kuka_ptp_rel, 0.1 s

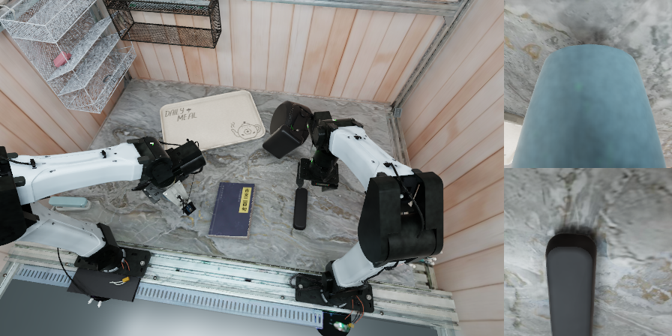R joints 15 92 67 -64 -1 16, 268 -229 92, -1 3 -100, -1 -100 -3, 65. L joints -46 81 54 -62 -30 82, 217 202 101, 35 34 -87, -77 63 -6, 77. Camera -109 -102 760, 53 7 -85, 14 -99 0

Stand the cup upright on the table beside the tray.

R: PTP_REL {A1 0.88, A2 2.43, A3 1.99, A4 -2.69, A5 -0.78, A6 0.56}
R: GRIP(64.8)
L: PTP_REL {A1 -0.10, A2 -0.14, A3 -2.05, A4 1.65, A5 -2.39, A6 1.25}
L: GRIP(69.9)
